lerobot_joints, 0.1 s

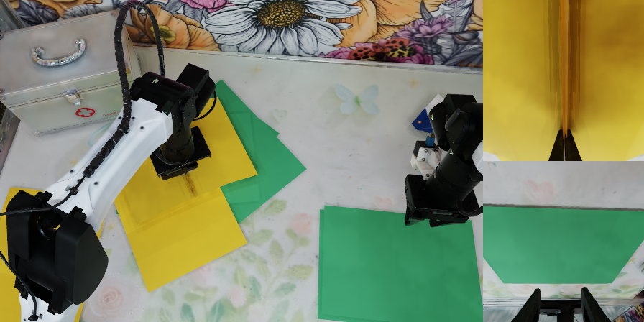R joints 1 121 105 -88 0 2, 349 -295 107, -25 0 -97, 0 -100 0, 40. L joints -21 139 126 -80 -1 -50, 430 143 62, -4 3 -100, 49 -87 -5, 3. Camera 149 3 772, 40 3 -92, 8 -100 0
{"right_j1.pos": 1.2, "right_j2.pos": 121.1, "right_j3.pos": 104.7, "right_j4.pos": -87.8, "right_j5.pos": -0.2, "right_j6.pos": 1.6, "right_grip.pos": 42, "left_j1.pos": -20.6, "left_j2.pos": 139.1, "left_j3.pos": 126.4, "left_j4.pos": -80.0, "left_j5.pos": -0.6, "left_j6.pos": -50.1, "left_grip.pos": 3}

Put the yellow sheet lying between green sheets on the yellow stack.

{"right_j1.pos": 1.2, "right_j2.pos": 121.1, "right_j3.pos": 104.7, "right_j4.pos": -87.8, "right_j5.pos": -0.2, "right_j6.pos": 1.6, "right_grip.pos": 42, "left_j1.pos": -20.8, "left_j2.pos": 139.5, "left_j3.pos": 133.3, "left_j4.pos": -84.1, "left_j5.pos": 0.2, "left_j6.pos": -50.4, "left_grip.pos": 0}
